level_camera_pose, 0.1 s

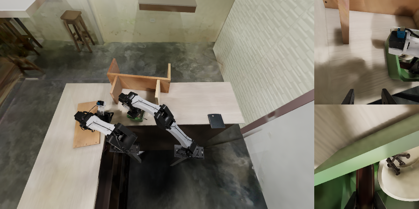R -141 933 413, 4 100 -2, 58 0 82, 22. L -312 838 384, 28 66 70, 96 -20 -19, 37. Camera 1317, 2 88 48, 100 -2 0
R465733353504600498558500582022 L422710346528566570596480481037

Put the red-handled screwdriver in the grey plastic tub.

R465733353504600498558500582017 L422710346528566570596480481038
